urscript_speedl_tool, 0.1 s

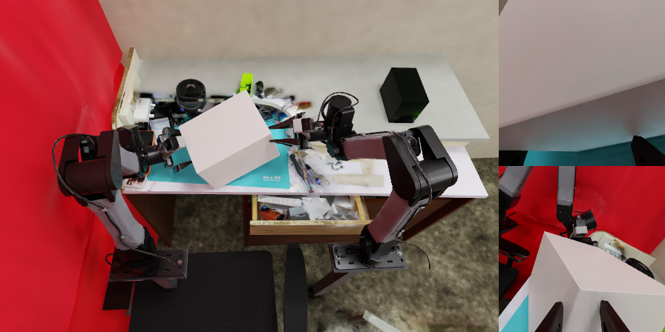R 75 672 495, -100 3 -8, -8 -45 89, 34. L -182 788 529, 87 24 44, 32 40 -86, 92. Camera 861, 1 86 50, 100 -1 0

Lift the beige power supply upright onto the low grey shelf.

speedl(in_tool([0.021, 0.033, 0.075, 0.11, -0.06, 0.05]), a=5) # right
rq_move(165) # right
speedl(in_tool([-0.002, -0.008, -0.035, 0.19, 0.05, 0.06]), a=5) # left
rq_move(2) # left
